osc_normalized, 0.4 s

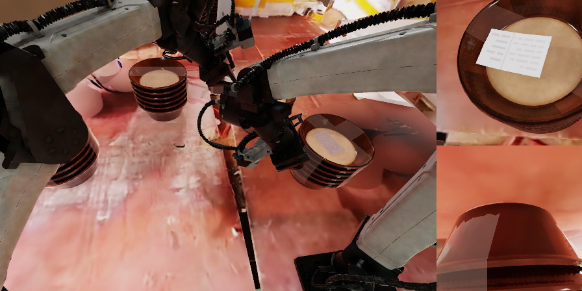R 238 -257 90, 5 -63 -78, 100 0 6, 63. L 443 -132 184, 14 -77 -63, -97 1 -23, 58. Camera -15 -14 465, 62 -14 -78, -13 -99 7

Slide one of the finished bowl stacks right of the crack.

[0.034, -0.316, -0.004, -0.013, -0.010, 0.039, -0.36, -0.002, 0.001, 0.003, 0.001, 0.001, 0.000, -0.23]
